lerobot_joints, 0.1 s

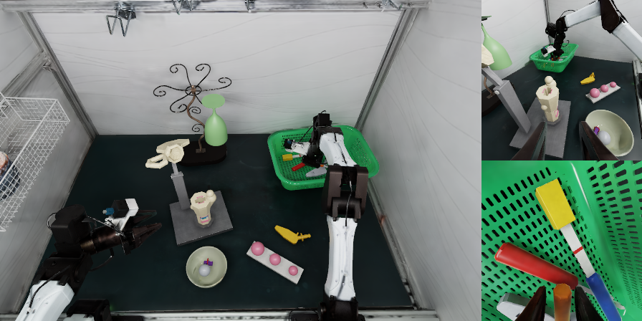R joints -4 143 127 -51 -4 -72, 573 -338 45, 38 3 -92, 86 -37 35, 32. L joints -2 38 25 -8 57 21, 214 160 225, 49 -85 -19, -87 -49 -5, 38. Camera -140 -65 878, 65 0 -76, -1 -100 0
{"right_j1.pos": -4.1, "right_j2.pos": 143.0, "right_j3.pos": 126.6, "right_j4.pos": -50.9, "right_j5.pos": -3.8, "right_j6.pos": -72.3, "right_grip.pos": 34, "left_j1.pos": -1.6, "left_j2.pos": 37.7, "left_j3.pos": 24.7, "left_j4.pos": -7.8, "left_j5.pos": 56.7, "left_j6.pos": 20.7, "left_grip.pos": 41}

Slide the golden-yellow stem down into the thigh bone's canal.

{"right_j1.pos": -4.3, "right_j2.pos": 138.9, "right_j3.pos": 124.8, "right_j4.pos": -54.7, "right_j5.pos": -3.4, "right_j6.pos": -70.7, "right_grip.pos": 34, "left_j1.pos": -1.6, "left_j2.pos": 37.7, "left_j3.pos": 24.7, "left_j4.pos": -7.8, "left_j5.pos": 56.7, "left_j6.pos": 20.7, "left_grip.pos": 42}
